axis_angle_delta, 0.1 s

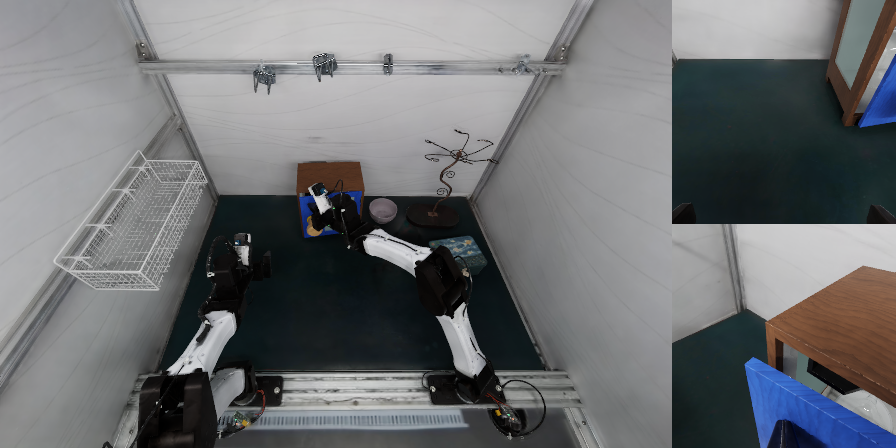R 504 138 216, 71 67 -24, 69 -72 2, 0. L 348 314 162, 93 -5 -38, -5 -100 0, 94. Camera -130 65 883, 64 -1 -77, -1 -100 1

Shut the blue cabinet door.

right position: 2.3 -0.4 -0.9; rotation: 0.00 0.52 -0.86 2.9
left position: 0.1 0.0 0.3; rotation: 0.02 -0.93 0.36 0.7; gripper: 9.4
